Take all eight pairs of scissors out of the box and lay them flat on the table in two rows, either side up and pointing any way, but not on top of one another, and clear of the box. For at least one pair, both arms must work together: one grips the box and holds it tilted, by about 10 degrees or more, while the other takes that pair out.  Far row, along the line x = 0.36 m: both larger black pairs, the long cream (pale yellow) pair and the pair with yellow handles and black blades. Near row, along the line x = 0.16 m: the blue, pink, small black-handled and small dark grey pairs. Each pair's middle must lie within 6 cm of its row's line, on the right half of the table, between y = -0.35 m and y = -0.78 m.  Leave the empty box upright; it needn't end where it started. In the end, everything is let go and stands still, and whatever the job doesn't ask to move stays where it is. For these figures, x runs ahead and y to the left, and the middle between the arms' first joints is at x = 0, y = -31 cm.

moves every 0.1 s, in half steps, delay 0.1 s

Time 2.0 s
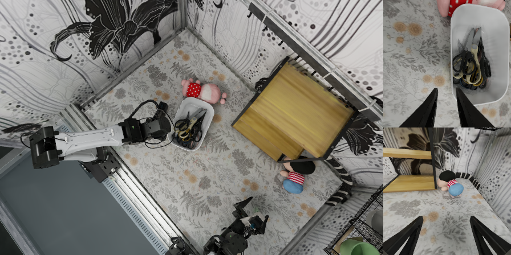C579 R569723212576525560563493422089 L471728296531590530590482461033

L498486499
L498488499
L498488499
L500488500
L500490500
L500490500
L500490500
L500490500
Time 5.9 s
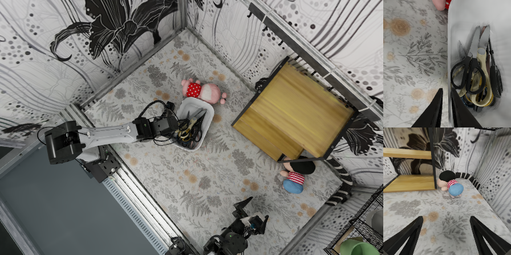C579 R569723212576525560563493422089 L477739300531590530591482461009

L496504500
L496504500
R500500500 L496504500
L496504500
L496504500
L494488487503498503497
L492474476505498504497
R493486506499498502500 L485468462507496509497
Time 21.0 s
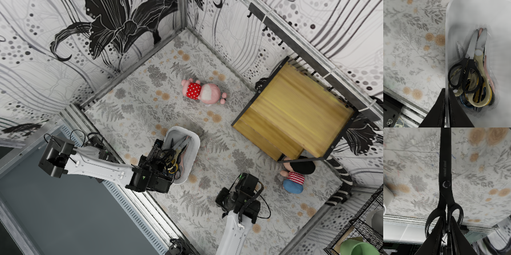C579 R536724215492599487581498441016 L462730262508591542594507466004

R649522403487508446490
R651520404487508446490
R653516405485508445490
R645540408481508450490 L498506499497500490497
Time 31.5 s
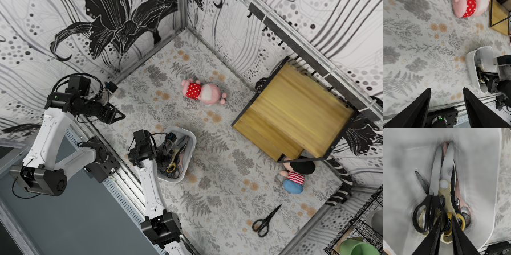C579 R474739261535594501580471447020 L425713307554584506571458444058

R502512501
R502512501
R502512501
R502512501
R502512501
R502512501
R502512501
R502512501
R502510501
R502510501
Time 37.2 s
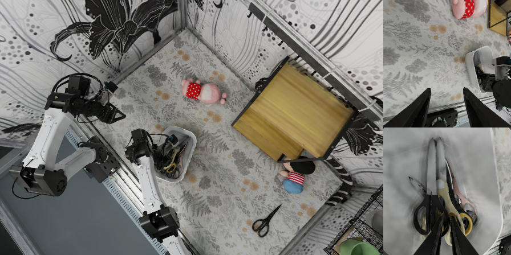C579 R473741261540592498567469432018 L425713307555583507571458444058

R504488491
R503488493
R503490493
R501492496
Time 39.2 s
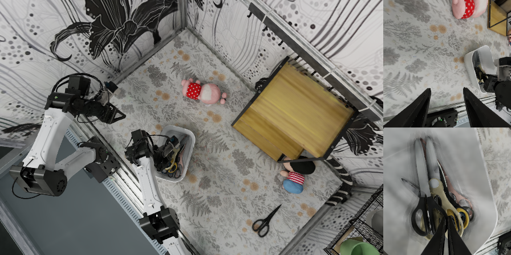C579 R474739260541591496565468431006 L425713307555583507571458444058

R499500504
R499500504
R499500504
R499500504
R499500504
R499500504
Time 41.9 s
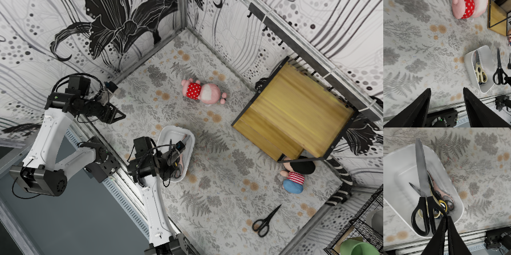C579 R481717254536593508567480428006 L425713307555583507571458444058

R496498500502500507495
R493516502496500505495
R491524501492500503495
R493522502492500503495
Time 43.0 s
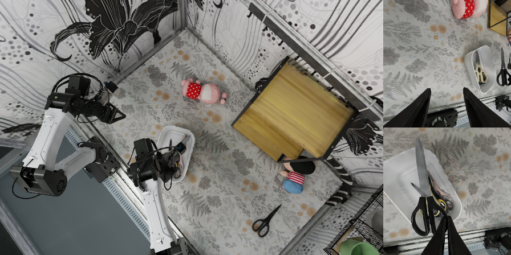C579 R481716253535593509567482428006 L425713307555583507571458444058

R493514502
R493514502
R493514502
R493514502
R495512502
R497510503
R497504503
hold
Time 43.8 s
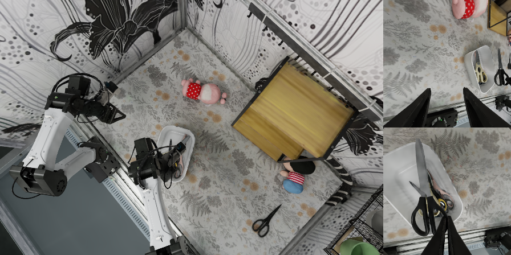C579 R480718253534594507567481428006 L425713307555583507571458444058

hold
hold
hold
hold
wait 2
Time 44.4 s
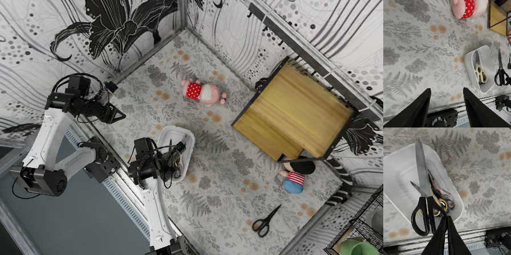C579 R480717254534594507567481428006 L425713307555583507571458444058

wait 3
R514492492503502503495
R525484484509502505495
R555484463510502506495
R580474447514504508495
R606466436522504509495
R618468434526504510495
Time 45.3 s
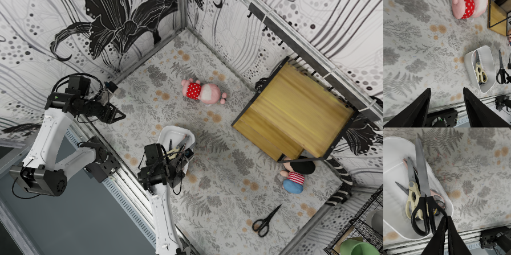C579 R489719246533594505566481427006 L425713307555583507571458444058

R624484428526502510495
R623496432525500507495
R621512435525498507495
R618522438526494506495
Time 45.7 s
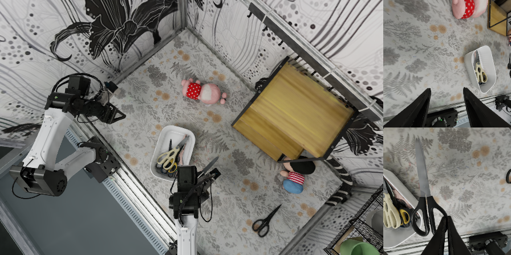C579 R511718230529595509561489421006 L425713307555583507571458444058

R619528441526494506495
R619530443526492504495
R619528447526490504495
R619528447525488501495
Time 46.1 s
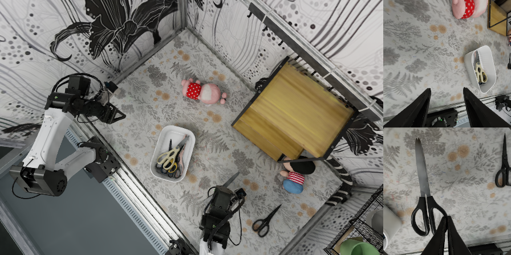C579 R532724215525596513556497417006 L425713307555583507571458444058

R618544445521486506495
R614562443518484509495
R606568449519484507495
R596570456521484506495
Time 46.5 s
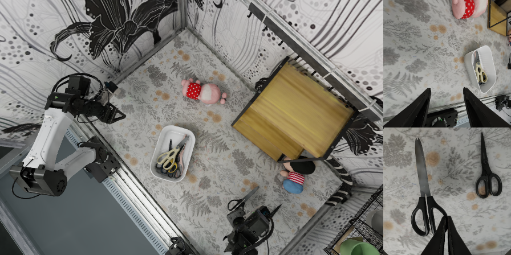C579 R553733201520597517551505414006 L425713307555583507571458444058

R564566480520482499495
R543566499519482495495
R518562515516482493495
R507554520514486492495
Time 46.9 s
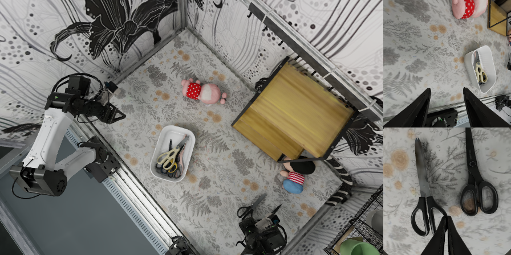C579 R563745194514597521553510416006 L425713307555583507571458444058

R508540518512492492495
R501538509507496494495
R496530505
R491522501
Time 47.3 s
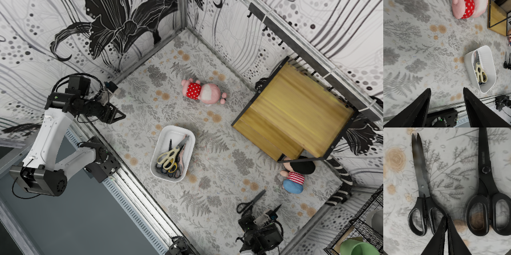C579 R565750196517595526556512418006 L425713307555583507571458444058

R492510499503500499514
R496498500503500497512
R494498498503500497510
R493500495
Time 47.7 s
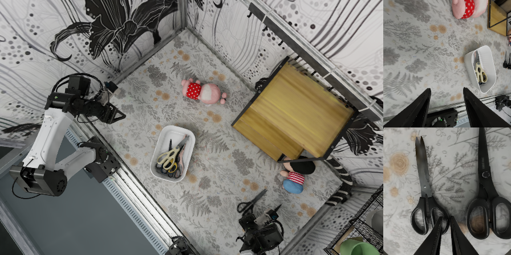C579 R565750197518594527557513419018 L425713307555583507571458444058

R493500495
R493500495
R493500495
R493500495
R495500496
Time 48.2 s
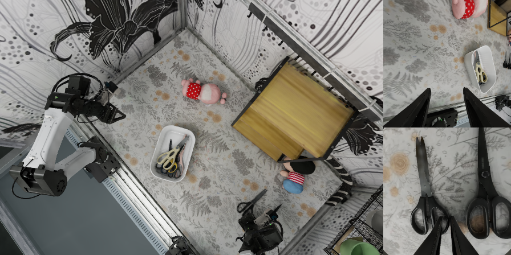C579 R565750197519594528557513419018 L425713307555583507571458444058

hold
hold
hold
R503470497503500499500
R507438492504500495500
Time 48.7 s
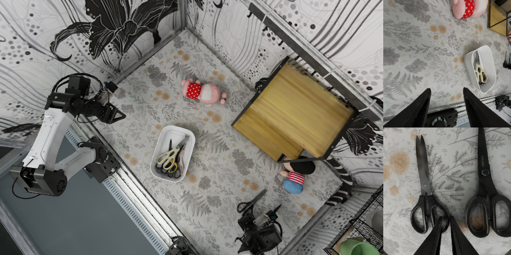C579 R565750197519594528557512419018 L425713307555583507571458444058

R507414492504500495500
R510402497505498493500
R505392510
R492388514
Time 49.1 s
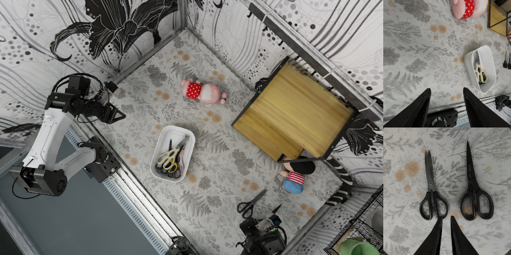C579 R565739195522593529557512419018 L425713307555583507571458444058

R461398530497496503500
R431412544492494503500
R390444563486492503500
R370466570481494504500
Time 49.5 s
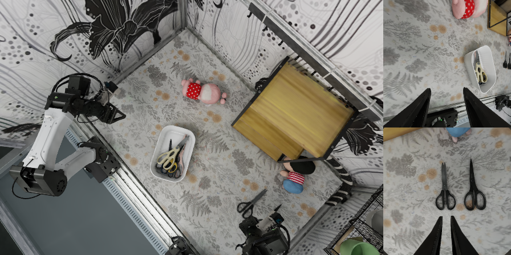C579 R559724201522593529562509422018 L425713307555583507571458444058

R364494574474496505500
R371510574468500505500
R379504575470504499500
R382498577474506496500
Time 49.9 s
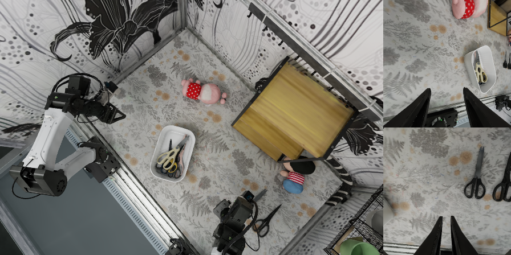C579 R534724215516597519572502430018 L425713307555583507571458444058

R380486578478506491500
R381482581480506490500
R379488580480506490500
R378496577478504489500
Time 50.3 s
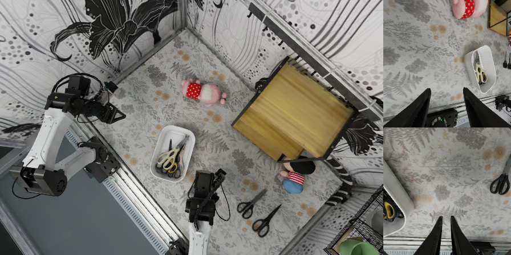C579 R512723230517598509577493436018 L425713307555583507571458444058

R378504573476502489500
R376508572476500489500
R387510559478500491500
R400512547477502493500
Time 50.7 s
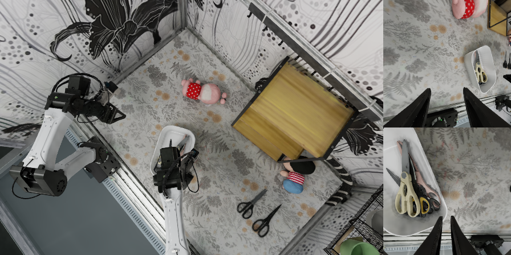C579 R489724246520598502580485442018 L425713307555583507571458444058

R430510525479502494500
R453508512481504493500
R479506492483504494500
R494504487485504494500
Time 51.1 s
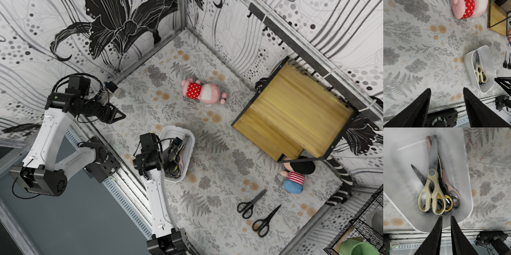C579 R476725254521598498581481444018 L425713307555583507571458444058

R503496486491504496500
R507488492497504497500
R506492496
R505492498
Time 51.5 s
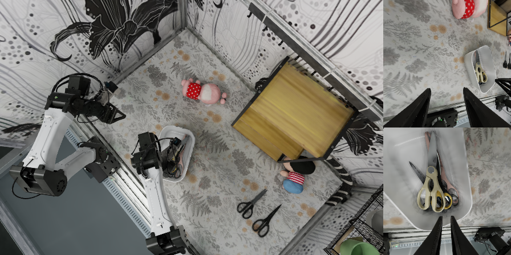C579 R476725253522597495580479444018 L425713307555583507571458444058

R503492499
R503492499
R503492499
R503492499
R503492499
R503494499
R503500497
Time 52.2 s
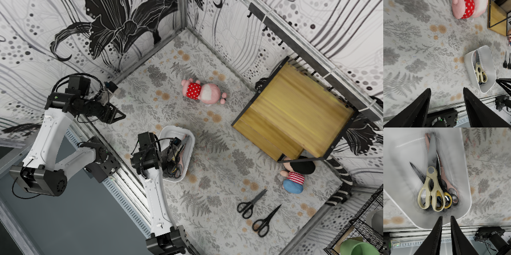C579 R476724253522597495580479444018 L425713307555583507571458444058

R503504497
R503504499
R503504499
R502504501
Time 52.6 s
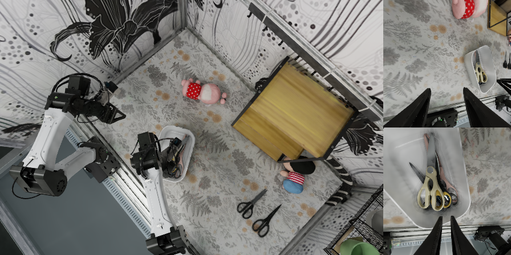C579 R476723253522597495580479443018 L425713307555583507571458444058

R502504501
R502504501
R502506501
R501506503
R500520500496498499500
R498536499490496498500
R497558501486496497500
R499578504481494495500
R501574503482496495500
R505558504486496497500
R507542503490496498500
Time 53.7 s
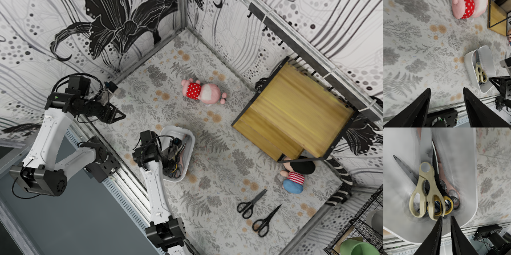C579 R476733252525596486579471446018 L425713307555583507571458444058

R506536502492496499500
R509544493487496499500
R511554483483498500500
R510546485485498499500
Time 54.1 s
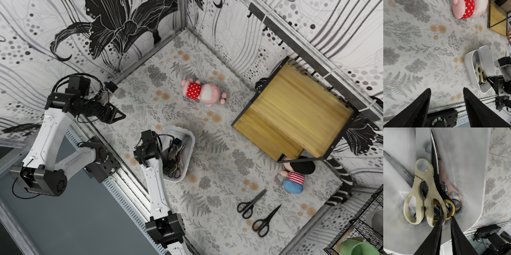C579 R476736252526595482579469448018 L425713307555583507571458444058

R509538487487498499500
R503514497496498500500
R499494504503498503500
R499494504
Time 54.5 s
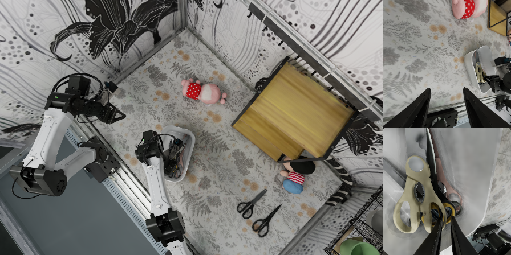C579 R477739251527594480579467448018 L425713307555583507571458444058

R499496504
R499496504
R499496504
R499496504
R499496504
R499496504
R499496504
R499496502
R500496500
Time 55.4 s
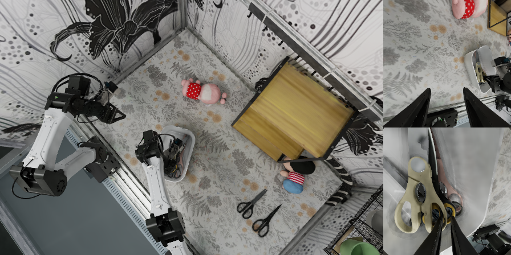C579 R477739251526594481579467449018 L425713307555583507571458444058

R500494500
R501494498
R501494498
R503508499497500501494
R506520500496500500494
R506520500
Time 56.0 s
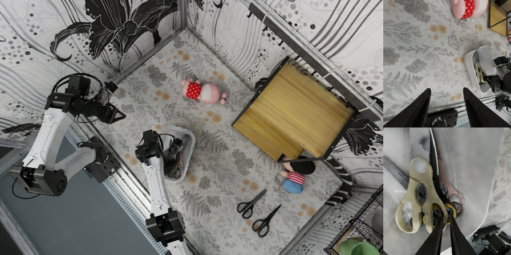C579 R477739252526595481580468449014 L425713307555583507571458444058

R504518500
R503518497496500500488
R501518496496500500488
R501518496
